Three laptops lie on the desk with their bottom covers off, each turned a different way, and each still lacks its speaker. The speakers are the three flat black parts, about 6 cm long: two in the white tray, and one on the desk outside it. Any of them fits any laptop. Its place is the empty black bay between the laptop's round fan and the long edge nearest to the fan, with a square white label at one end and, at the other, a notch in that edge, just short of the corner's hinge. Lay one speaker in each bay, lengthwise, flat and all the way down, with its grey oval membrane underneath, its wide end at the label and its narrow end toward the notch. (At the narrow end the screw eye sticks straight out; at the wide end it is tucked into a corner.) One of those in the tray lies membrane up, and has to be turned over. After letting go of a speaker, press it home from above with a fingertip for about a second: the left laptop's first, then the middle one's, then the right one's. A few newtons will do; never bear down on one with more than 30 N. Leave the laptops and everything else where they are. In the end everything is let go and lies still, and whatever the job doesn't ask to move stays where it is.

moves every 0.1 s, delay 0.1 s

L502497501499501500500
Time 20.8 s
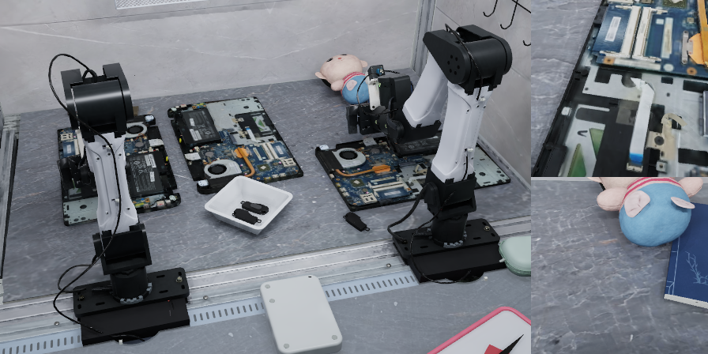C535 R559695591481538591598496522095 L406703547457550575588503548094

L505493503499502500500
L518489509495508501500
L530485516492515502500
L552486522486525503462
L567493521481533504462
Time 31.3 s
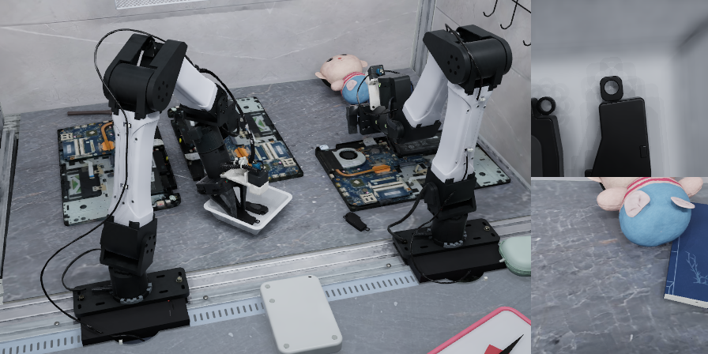C535 R559695591481538591598496522095 L486714520533591475441499419024

L493436517502490504500
L488443528501478508500
L483454535499467511500
L476467546498456513500
L473476554498448514500
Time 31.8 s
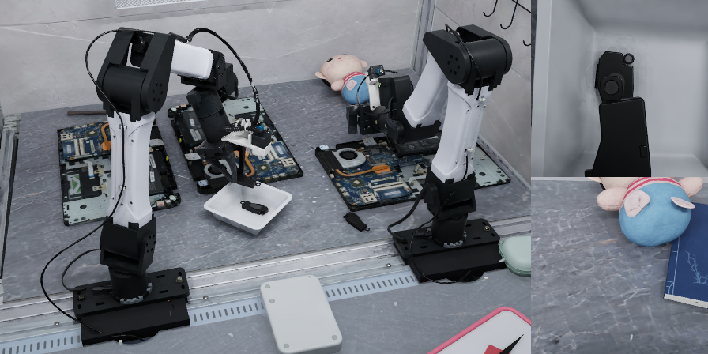C535 R559695591481538591598496522095 L485696533532594487462500407024

L469485559498443513500
L467489561499441512500
L465489562502440510500
L464489566505439508500
L461490566507438506500
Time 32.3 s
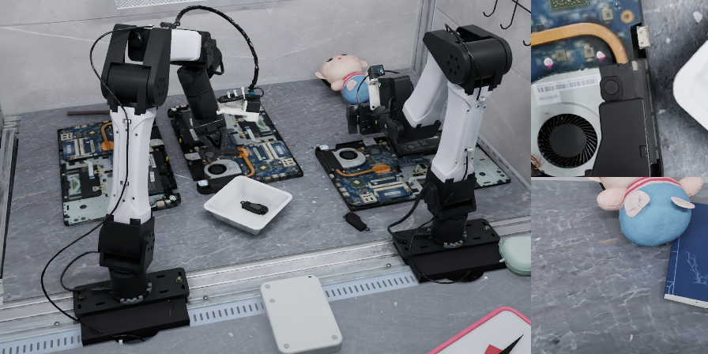C535 R559695591481538591598496522095 L474696554522597502530495405024

L459491568508438504500
L456492567510437502500
L454493567512437501500
L451494565514438499500
L449494565516438498500
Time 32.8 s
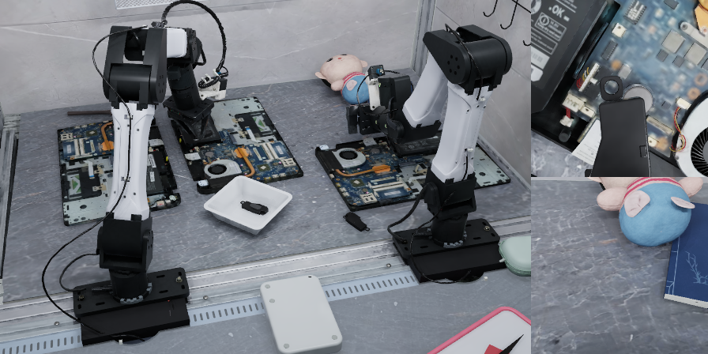C535 R559695591481538591598496522095 L459701575510598519586501449024

L449494561517441498500
L449494558518444497500
L456493548518454498500
L461492540517463498500
L470488530514475500500
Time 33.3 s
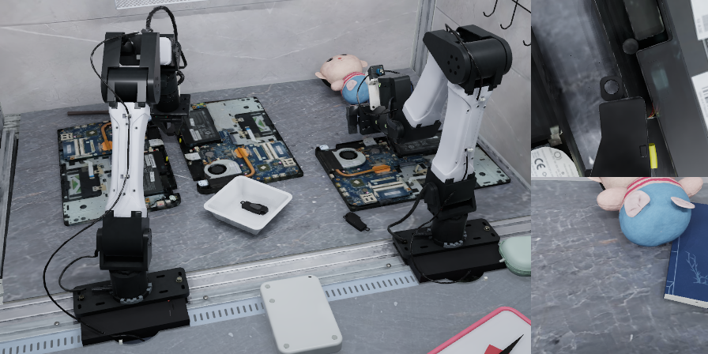C535 R559695591481538591598496522095 L444708590497595531600501506024

L477488523512483501500
L483488517509490502500
L487489513507493502500
L488489510506494502500
L489489509505495503500
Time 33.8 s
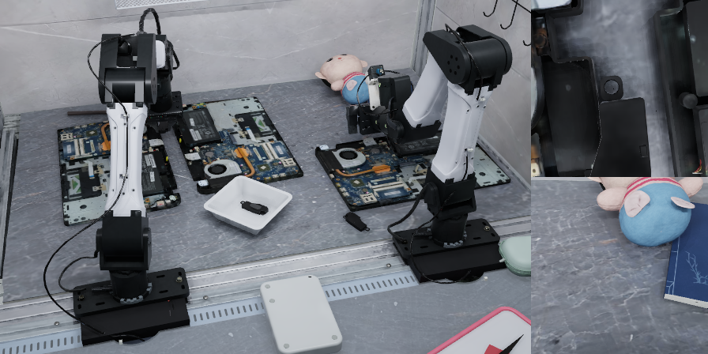C535 R559695591481538591598496522095 L440709594495593536599499517024

L490489508505495503500
L490488509505496503500
L490488509505496503500
L491488508505497502500
L493489507504497502500
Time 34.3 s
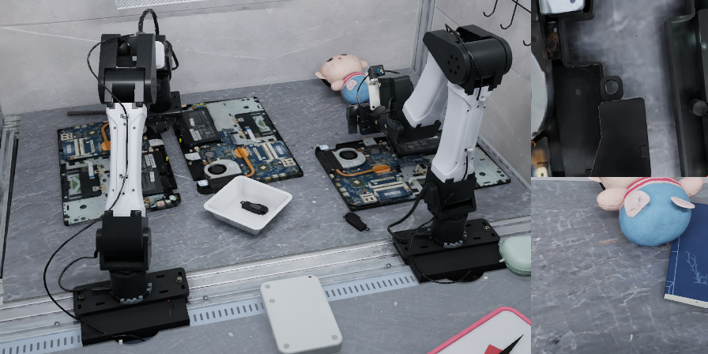C535 R559695591481538591598496522095 L438708594492593537598500520024

L497490505503499501500
L500490504
L501491504
L501491504
L501492503
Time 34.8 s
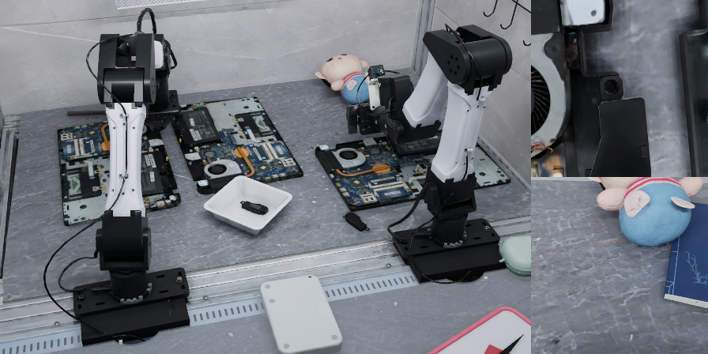C535 R559695591481538591598496522095 L437707595491592538598501521024

L501494501
L501496500
L501496500
L501496500
L501496500
L501497499
L501498499
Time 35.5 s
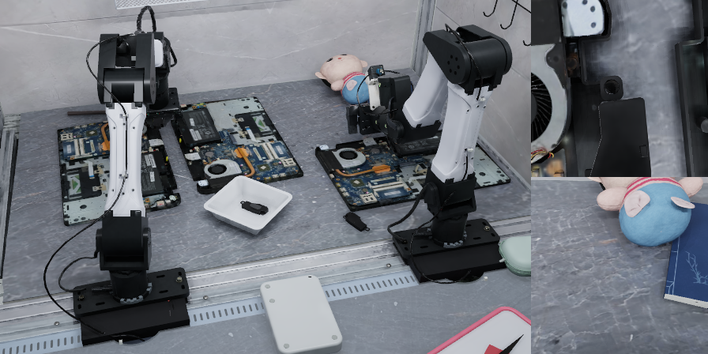C535 R559695591481538591598496522095 L437707596491592539598501521024

L501498499
L501498499
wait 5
R498497500
R495494500499499500500
R483491500495496499500
